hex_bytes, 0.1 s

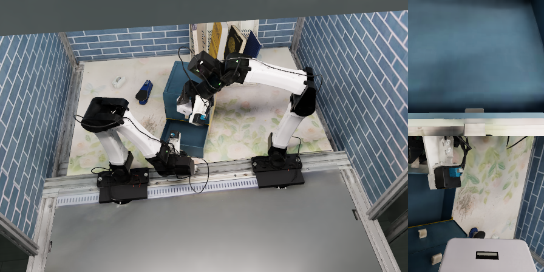R -63 837 783, -63 77 10, -78 -62 -9, 49. L -98 1113 764, 23 62 75, 97 -12 -20, 15. Camera 1150, 0 79 61, 100 0 0

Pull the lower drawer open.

8008008008008008009D2800800800800800800E61
